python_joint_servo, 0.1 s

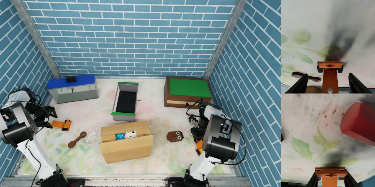R joints -19 98 60 -62 7 -36, 221 -405 34, -23 -7 -97, 29 -96 0, 39. L joints 31 119 93 -75 15 -57, 325 446 57, -2 -32 -95, 100 -1 -2, 68. Camera -132 -48 875, 64 -2 -77, -1 -100 2
right.servo_j([-0.329, 1.711, 1.042, -1.086, 0.128, -0.621])
right.gripper.move(0.039)
left.servo_j([0.539, 2.074, 1.626, -1.304, 0.266, -1.003])
left.gripper.move(0.068)

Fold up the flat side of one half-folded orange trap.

right.gripper.move(0.000)
left.servo_j([0.524, 2.057, 1.566, -1.230, 0.266, -1.028])
